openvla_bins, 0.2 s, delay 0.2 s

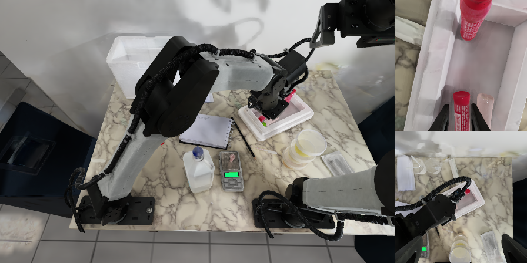R 286 -182 394, 1 5 100, 100 -1 -1, 94. L 234 -67 651, 33 25 91, 64 65 -41, 27. Camera 560, -1 -52 -86

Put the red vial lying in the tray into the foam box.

128 128 128 128 128 128 255 128 128 128 128 128 128 23
